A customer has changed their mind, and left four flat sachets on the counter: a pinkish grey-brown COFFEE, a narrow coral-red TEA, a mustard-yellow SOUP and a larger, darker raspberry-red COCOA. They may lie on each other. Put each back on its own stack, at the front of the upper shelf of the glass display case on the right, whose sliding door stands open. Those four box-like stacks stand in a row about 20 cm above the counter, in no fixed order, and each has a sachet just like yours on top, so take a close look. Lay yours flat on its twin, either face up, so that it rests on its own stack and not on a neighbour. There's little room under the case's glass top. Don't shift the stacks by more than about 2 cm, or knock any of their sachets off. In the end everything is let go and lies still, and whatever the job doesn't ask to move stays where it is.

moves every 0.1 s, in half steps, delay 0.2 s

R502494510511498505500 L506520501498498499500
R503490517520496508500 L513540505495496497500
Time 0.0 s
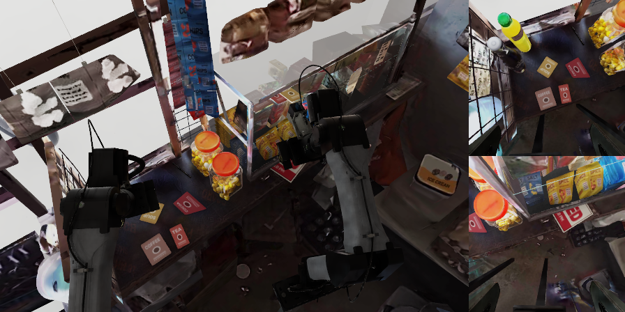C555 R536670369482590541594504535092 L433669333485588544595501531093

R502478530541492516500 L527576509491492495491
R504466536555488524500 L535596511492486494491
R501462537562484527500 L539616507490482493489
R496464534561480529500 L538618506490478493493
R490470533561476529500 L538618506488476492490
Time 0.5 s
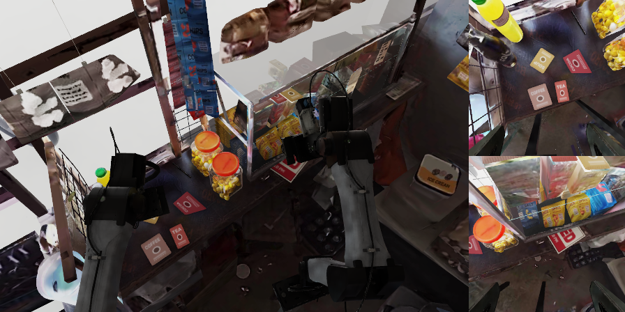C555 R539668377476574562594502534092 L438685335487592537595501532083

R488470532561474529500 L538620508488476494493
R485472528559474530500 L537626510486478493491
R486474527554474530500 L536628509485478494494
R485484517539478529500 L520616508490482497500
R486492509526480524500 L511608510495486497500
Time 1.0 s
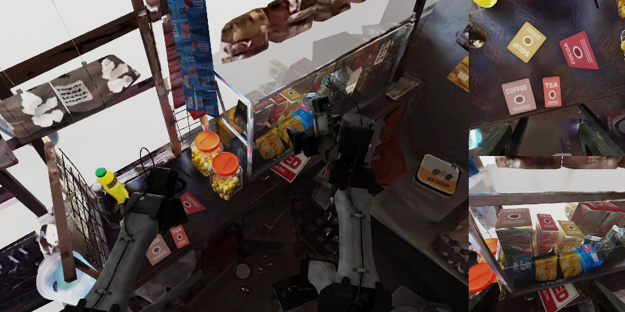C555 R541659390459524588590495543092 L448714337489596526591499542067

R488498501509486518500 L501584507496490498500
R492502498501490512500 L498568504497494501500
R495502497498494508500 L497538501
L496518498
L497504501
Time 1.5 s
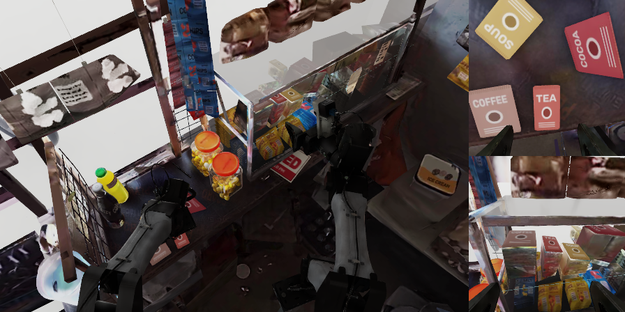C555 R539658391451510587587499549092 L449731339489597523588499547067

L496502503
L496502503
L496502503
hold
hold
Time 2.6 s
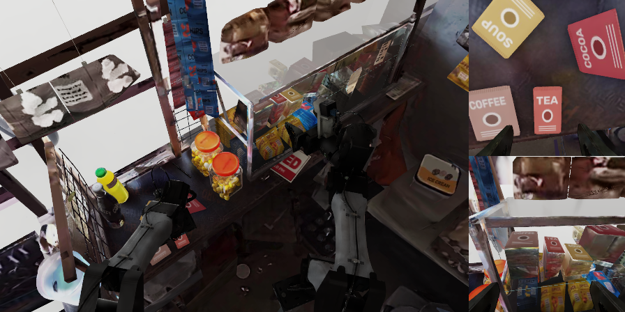C555 R539658391450509586586500550092 L449732339488597523588499548067

L494554512497502501495
L493556510
L493544505
L495536502
L496520500
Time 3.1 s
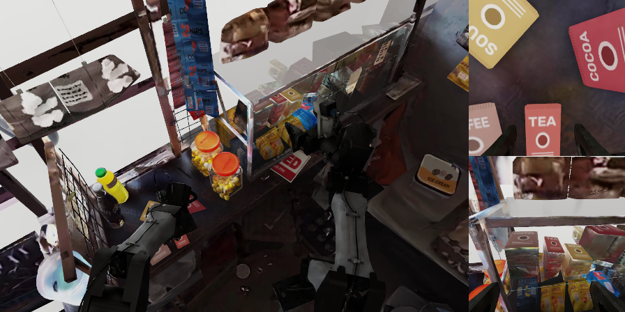C555 R539658391450509586586500550092 L449742343488596524587499548061

L496508498
L496506495
L496506495
L496506495496504500500
L496506495
L497506496
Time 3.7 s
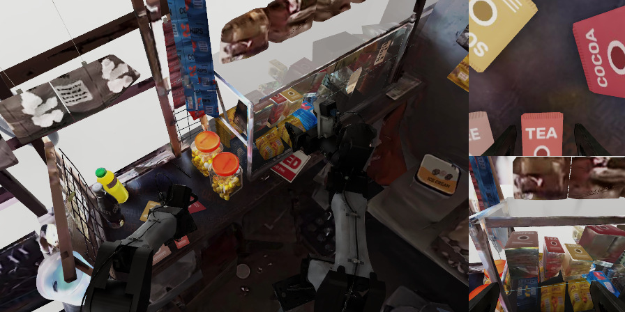C555 R539658391450509586586500550092 L449743343488596524588499548061

L497506496
L497506496
L497506496
L499506497
L499506497
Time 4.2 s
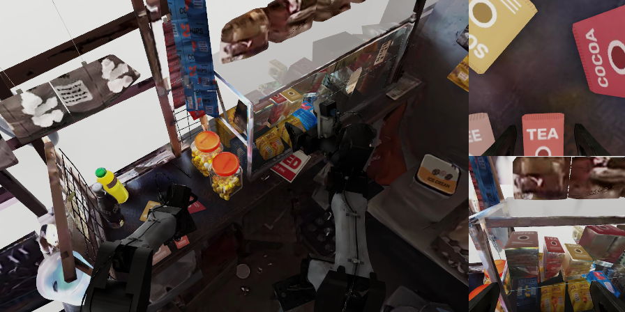C555 R539658391450509586586500550092 L449743343488596524588499547061

L499506497
L499506497
L500504496
L500504496
R480508485505490494500 L499506497498500499471
R461516471512482490500 L500504496498500499471
R425528441525462481500 L506504496499502497485
R394528417538446474500 L508504497497502496493
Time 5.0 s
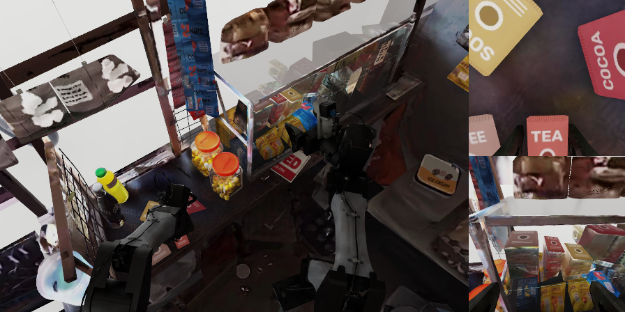C555 R539660390449508586586499551092 L447743343486596524588501548040

R379532402543434473500 L508482497497502496493
R379536398546430472500 L508460497499502497493
R391534397550428476500 L512428506506496492490
R401532395550426481500 L515394523514490489490
R412532396550424485500 L525352551532472481490
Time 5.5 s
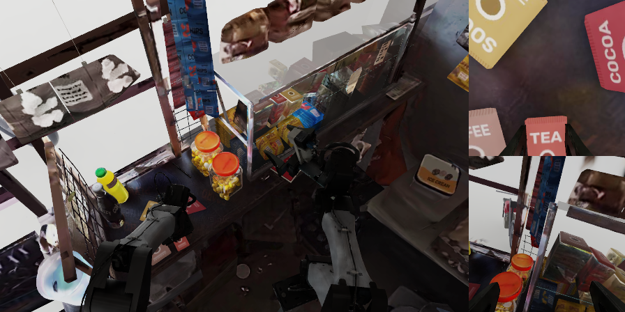C555 R519666374422495562560468573092 L448743339488598516588503547039

R421536396547422488500 L535326572545456474490
R421544426525436490500 L542318571549444469490
R418542454502452492500 L545320566546440467490
R423520479497472496500 L552324560546438467490
R430500496505488498500 L555324560549436466490
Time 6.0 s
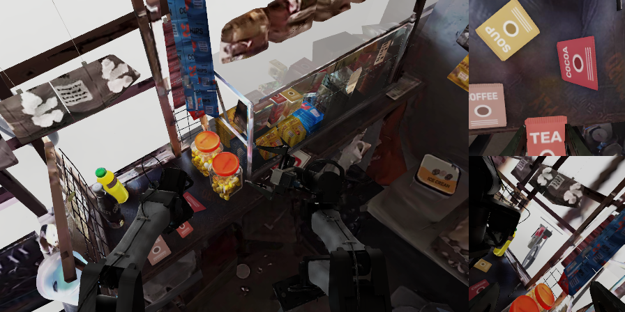C555 R502671358403486519523440577092 L453719346496596527575485565039

R457488509509498500500 L556324558549436469490
R479474514514506503500 L554324557550434472490
R491474513512506504500 L550330555551434475490
R493476510510504503500 L549346554548434477490
R494476508508504502500 L532380543538442483504
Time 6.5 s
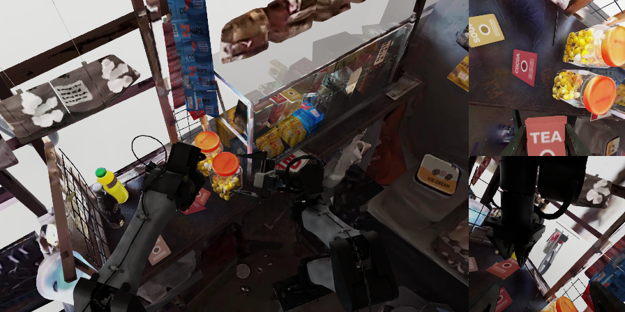C555 R494674356401489512516441579092 L467690358500586550545455577039

R494476508507502504500 L518400534531450487500
R495480504507502504500 L502428519524464492490
R498488504 L495442511521476495490
R499494502 L492454503517484497490
L495456502514490498490
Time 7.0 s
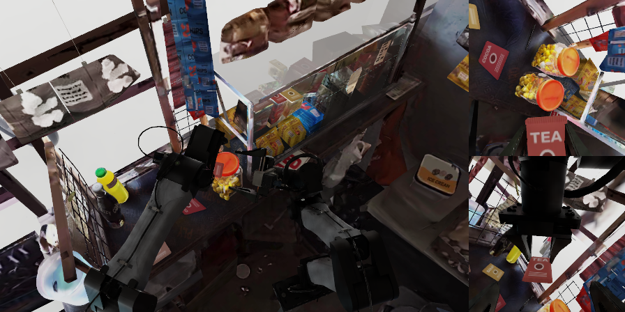C555 R493671357402487513518438577092 L473679364492580559523443579039

L495456502514492498490
L497458501513494500504
L496464498512494499500
L497474496509496500490
L496482495
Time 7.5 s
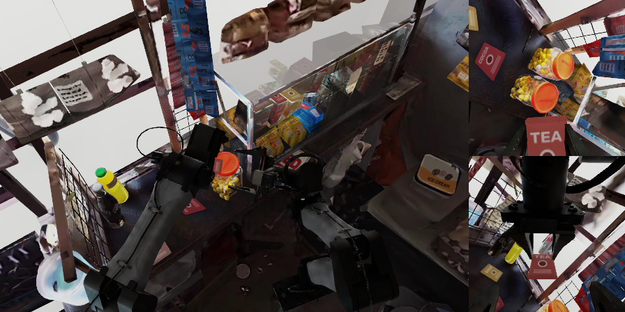C555 R493671358402487513519438576092 L472676365490578562520440578039

L497484496
L497484496
L499486497504502497504
L501492498
L501498498500502500490
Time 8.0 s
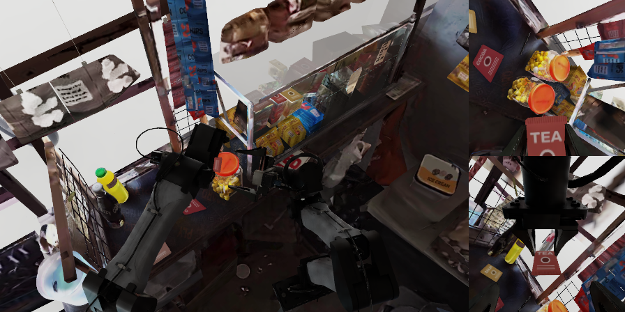C555 R493671358402487513519438576092 L472674365489576564519438577039

hold
L502504501
L502504501498500499504
L502504501
L502504501498500499490
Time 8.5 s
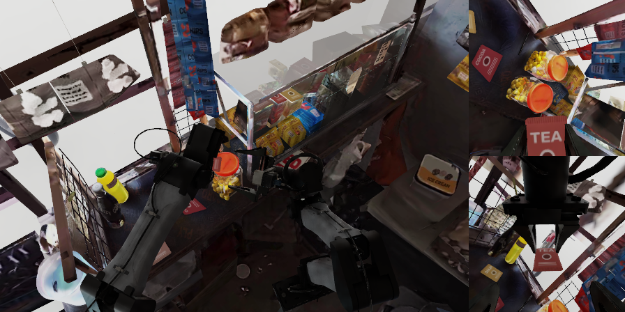C555 R493671358402487513519438576092 L472673365489576564519438576039

L502504501
L502506501
L502506501498500499504
L502506501
L500506500497500501490
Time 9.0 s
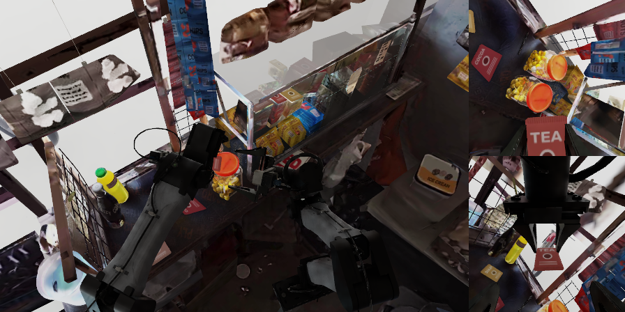C555 R493671358402487513519438576092 L472673365490576565518438576039

R486498509499498493500 L499506502
R474496516497496487500 L501504503
R469490518505496489500 L501504503500500500504
R469488518513500496500 L501506503
R469498518510502498500 L499506502499500502490
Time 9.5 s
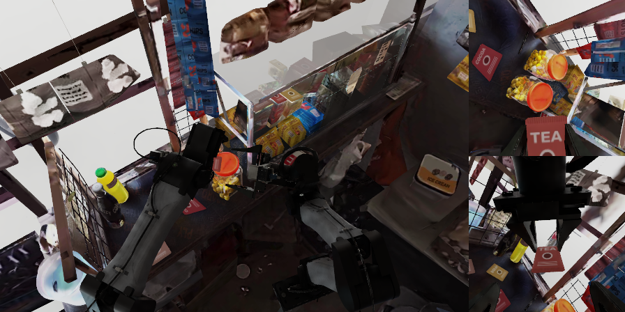C555 R490670359401492511513442580092 L472672364490576564518438576039

R468506515504504500500 L499506502
R471508512503506499500 L501506503499500502504
R477510511503506499500 L499506502
R487506512503506499500 L499504502500500500490
R495506511503506499500
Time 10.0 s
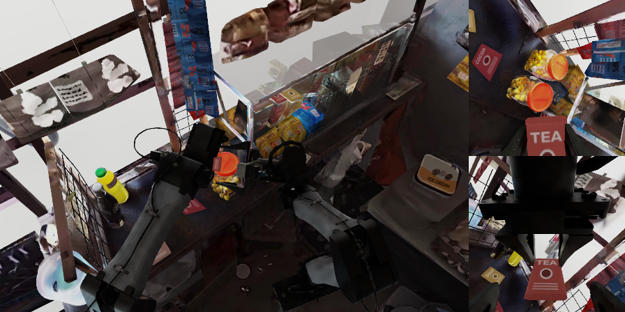C555 R483670360401492508512439578092 L472673365490576564519438576039

R498504508 L498504499500500500504
R499502506 L499504497
R499502506 L497504496497500501490
R499502506
R500502504 L499500497500500500504
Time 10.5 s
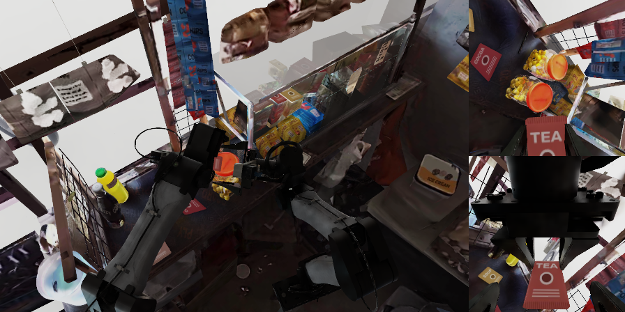C555 R482670361401492510513438578092 L472673365490576564518438576039

R500504504
L499500497499500502490
hold
L498498499500500500504
hold
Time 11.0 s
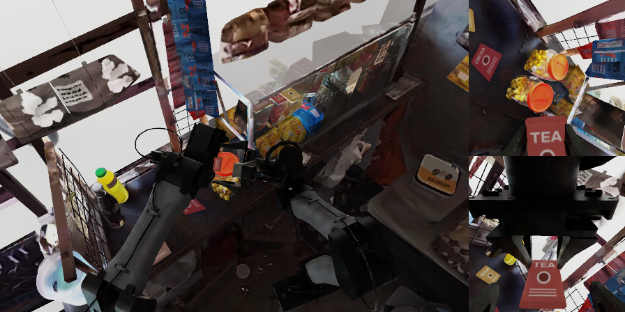C555 R482671362401492511514438577092 L472674365490576564519438577039

L500496500500500500490
R501500498498500499460
R501500498498500499460 L500496500500500500504
R501498498500500500460 L501496503
R501494498502500501478 L501496503503500499490
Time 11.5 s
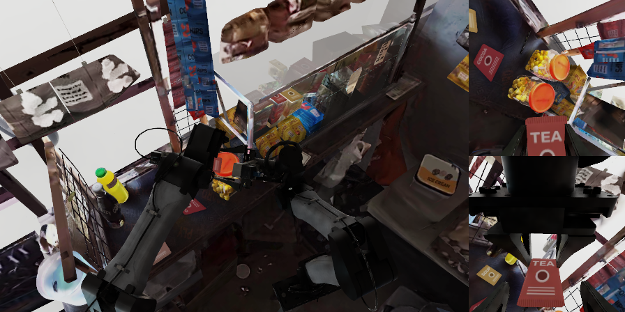C555 R482671362401493511513439578053 L472674364490577563519439577039

R502494501502502501489
R502494501502502501493 L500500500500500500504
R502494501502502501493
R502494501502502501493 L500500500500500500490
R502494501 L500500500500500500527
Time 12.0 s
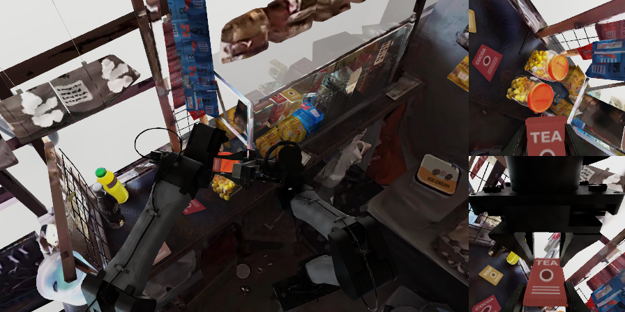C555 R482671361401493510512439578039 L472673365490576564518438576039

R502494501 L500500500500500500528
L500500500500500500517
hold
R499504497
R499504497
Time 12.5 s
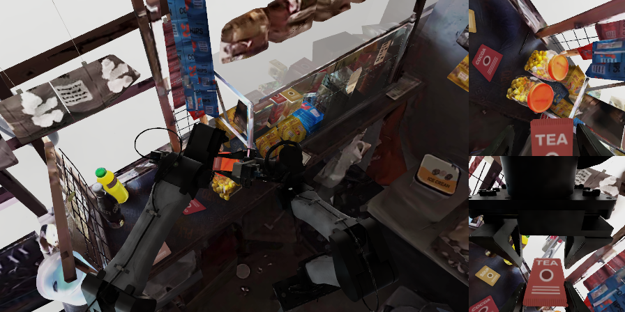C555 R482670362401492512514438577039 L472673365490576564518438576065

R522504493 L492488485500502500500
R545506487 L486474470497504501500
R582506481492502503490 L462508447486518509506
R608512481482510504490 L439542431480530517506
R621510506462528512504 L412588417469538525508
R613514515443536518500 L410610418463546528506
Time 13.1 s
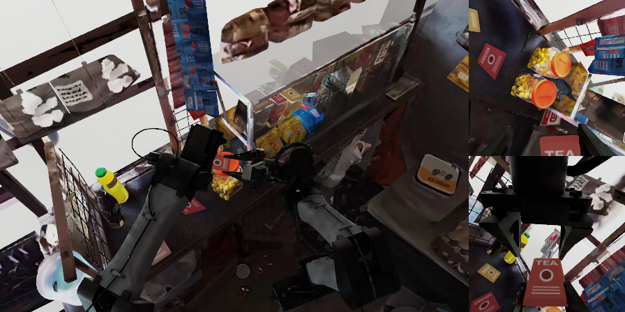C555 R493668361402490515518435574039 L468675358492579560525443578070

R607520528429536524490 L424614421463554528508
R608516540428538531490 L427612422464558526506
R611516555430538536504 L427610422464558526509
R613518565433536540500 L426610421464560526506
R616514577438532542500 L425612423464560526508
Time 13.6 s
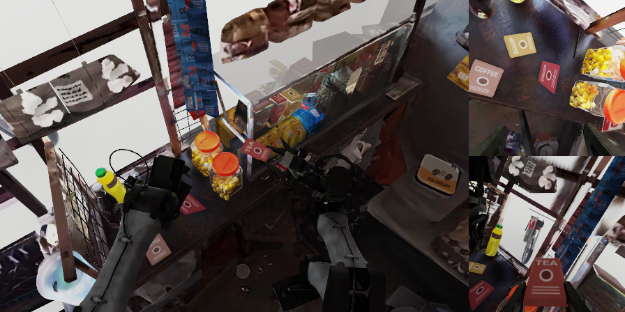C555 R518664368413485548549461578039 L448699341489591539553472580083

R618506585446530544490 L424612425465560525506
R621496593449530546490 L441610445474550520505
R622490592454530546504 L457606465481540515500
R587490585463526537500 L477592484488526510500
R553494581474520529500 L485582490491516504500
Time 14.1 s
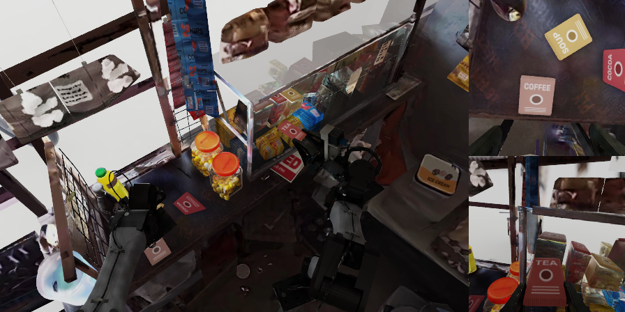C555 R542664385431486571572501570039 L434722329485596524576495565092

R515498568486512518490 L491556491490508502500
R491502561492508512504 L495532488491504500500
R486506540494504508500 L497516492
R497506523495504504500 L496512494
R504506513 L497512492
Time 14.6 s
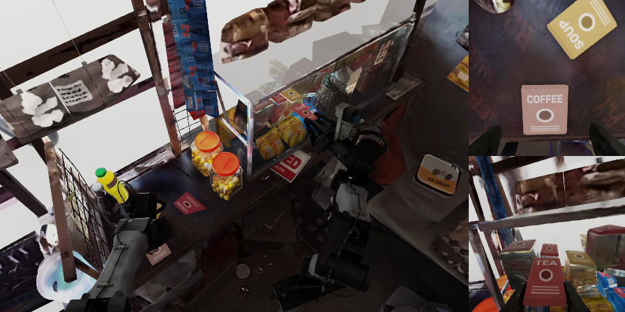C555 R546663397438486578576517563039 L432731329485596522580499560092

R502508510 L497512492
R501508507 L499510493
R501508507497502501490 L500506496
R499508506497500501504
R498506504
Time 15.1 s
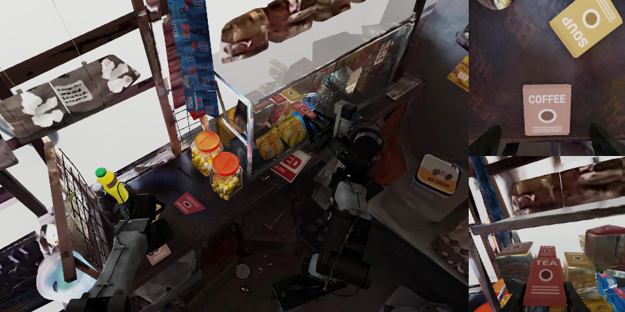C555 R547663398440486579577518562039 L432732328485597521580499560092

hold
hold
hold
R486498518498496499490 L496518507
R473498536496490498490 L493536514
R460498551496492498504 L494550512497502501495
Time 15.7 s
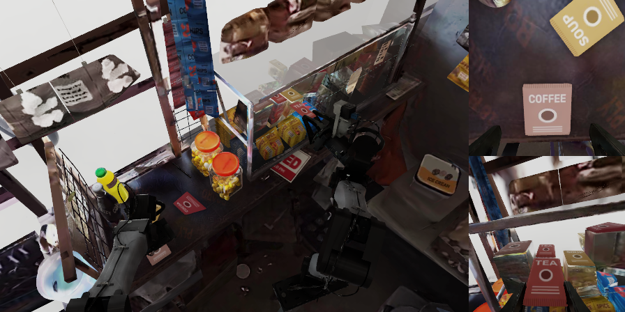C555 R546664399439487579576519562039 L432733329485596522580499560092

R455500558 L494552508497504501495
R451498560 L495542504
R454498564 L498536499
R461502559 L501520498
R468504553502506501500 L502510496
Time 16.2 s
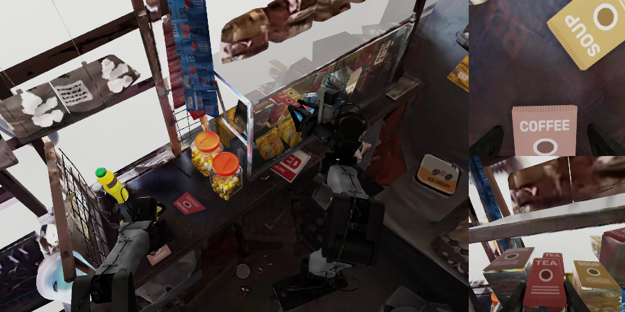C555 R535664411434489575572520566039 L430743331485596522581499559088

R478510543 L502506496
R485514533 L502506496
R494506520 L502506496
R500500509 L502506496
R501498503 L502506496
